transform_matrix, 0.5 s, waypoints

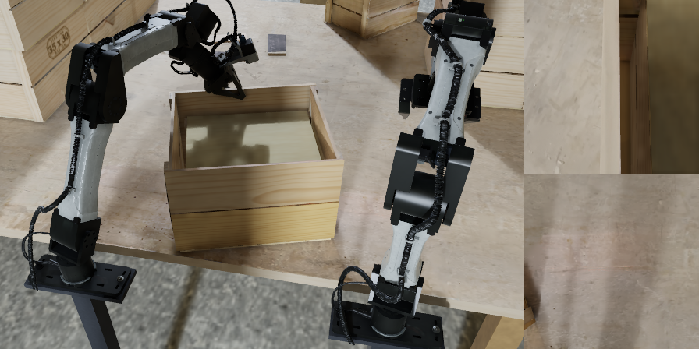R 276 -348 316, 47 1 -88, 0 -100 -1, 94. L 446 67 217, 20 -66 -73, -96 -29 0, 7. Camera -586 -181 855, 75 14 -64, 19 -98 0
right matrix: 0.882 0.004 0.470 0.276 -0.002 -1.000 0.013 -0.348 0.470 -0.012 -0.882 0.316; gripper: 0.094
left matrix: 0.214 -0.956 0.203 0.446 -0.693 -0.295 -0.658 0.067 0.689 0.000 -0.725 0.217; gripper: 0.007

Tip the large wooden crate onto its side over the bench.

left matrix: 0.318 -0.902 0.293 0.461 -0.691 -0.432 -0.579 0.123 0.649 -0.018 -0.761 0.211; gripper: 0.000
